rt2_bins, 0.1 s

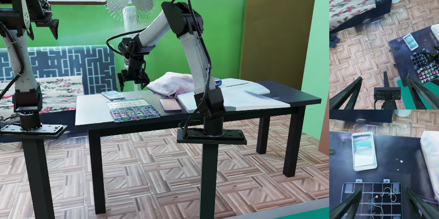R 364 22 64, 52 22 -83, 43 -90 3, 88. L 273 355 296, 45 -2 -89, 1 -100 3, 92. Camera -906 -213 393, 95 7 -32, 7 -100 0

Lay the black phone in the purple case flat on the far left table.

0 123 117 128 129 126 124 7 128 128 128 128 128 128 0
